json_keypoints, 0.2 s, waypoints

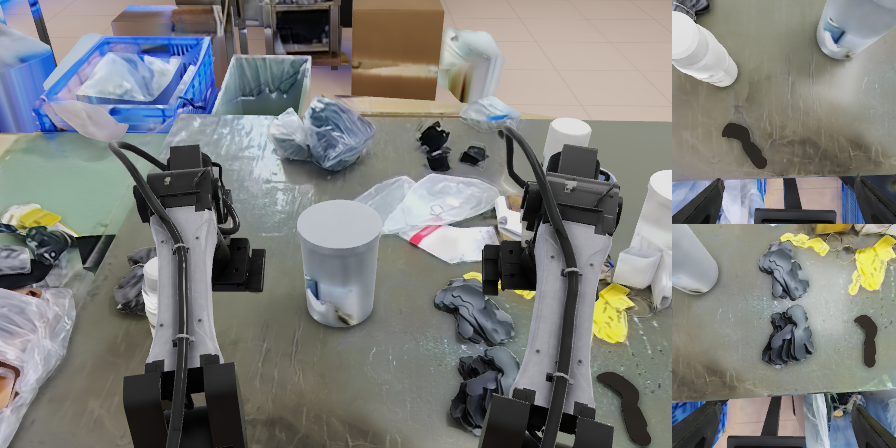R 269 -213 309, 47 -3 -88, -2 -100 2, 92. L 272 212 278, 42 -1 -91, 6 -100 4, 92. Camera -343 -8 856, 80 7 -59, 9 -100 0
{"right": {"points": [212.2, -209.0, 414.4, 270.0, -156.6, 307.4, 268.1, -268.4, 310.1]}, "left": {"points": [221.1, 213.9, 387.0, 274.7, 156.4, 280.4, 268.4, 268.0, 275.8]}}

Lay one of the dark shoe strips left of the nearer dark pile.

{"left": {"points": [222.2, 229.4, 362.6, 274.0, 180.2, 253.2, 258.1, 282.3, 248.6]}}
